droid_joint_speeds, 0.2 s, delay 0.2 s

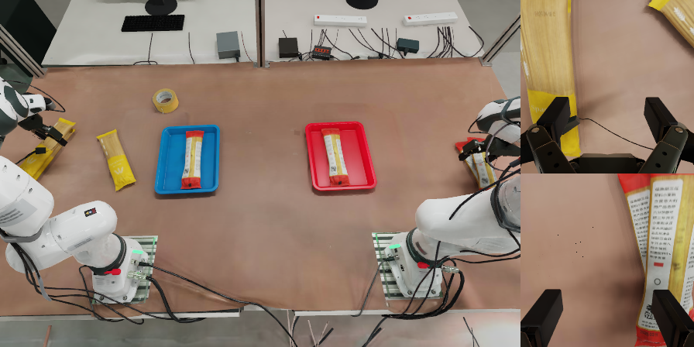R joints -15 -3 -27 -149 -4 148 -30, 325 -818 111, 0 -1 -100, -14 -99 1, 82. L joints 30 16 7 -124 -2 140 56, 461 862 119, 1 3 -100, -34 -94 -3, 82. Camera -184 5 1073, 44 1 -90, -2 -100 -2

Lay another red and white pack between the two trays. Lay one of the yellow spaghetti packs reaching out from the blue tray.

[-0.15, 0.21, 0.02, 0.18, 0.18, 0.00, -0.27, 0.00, 0.13, 0.23, -0.01, 0.30, -0.04, -0.08, 0.15, 0.00]
